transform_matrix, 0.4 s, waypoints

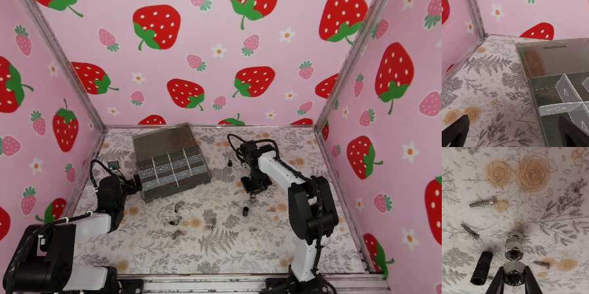R 324 -188 74, -2 -1 -100, 33 -94 0, 23. L 383 332 105, 90 20 -39, 21 -98 -2, 95. Camera -106 -53 892, 63 -1 -78, -1 -100 0
right matrix: 0.943 0.332 -0.016 0.324 0.332 -0.943 -0.009 -0.188 -0.018 0.003 -1.000 0.074; gripper: 0.023
left matrix: 0.390 0.208 0.897 0.383 0.063 -0.978 0.199 0.332 0.919 -0.021 -0.394 0.105; gripper: 0.095

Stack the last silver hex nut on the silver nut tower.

right matrix: 0.944 0.328 -0.014 0.322 0.328 -0.945 -0.008 -0.188 -0.015 0.003 -1.000 0.063; gripper: 0.013
left matrix: 0.390 0.207 0.897 0.383 0.061 -0.978 0.199 0.332 0.919 -0.022 -0.394 0.106
